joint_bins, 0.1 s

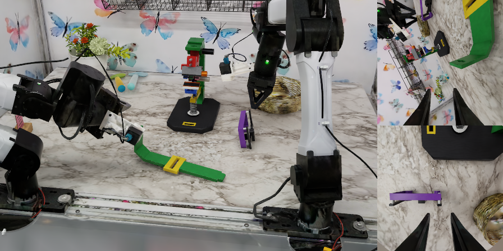R joints 13 117 97 -67 -8 -72, 380 -180 95, 1 18 -98, 100 -5 0, 38. L joints -72 37 15 -9 -43 84, 185 128 139, 84 -38 -38, -22 41 -88, 36. Camera -722 -154 617, 87 12 -48, 14 -99 0

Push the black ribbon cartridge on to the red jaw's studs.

128 129 126 131 127 129 100 128 128 128 128 128 128 100
